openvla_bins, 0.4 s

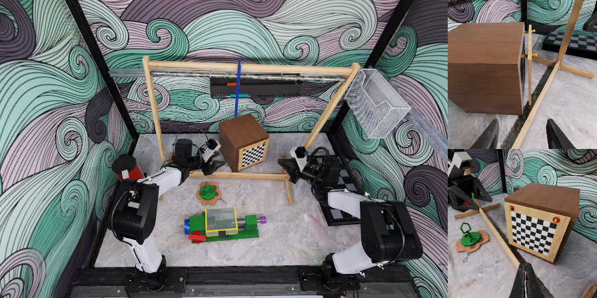R 233 52 857, -78 -37 50, 62 -61 50, 0. L -16 42 900, 81 -11 57, 48 69 -54, 50. Camera 888, 0 -65 -76

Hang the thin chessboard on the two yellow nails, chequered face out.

128 128 128 128 128 128 0 128 127 128 128 128 128 138
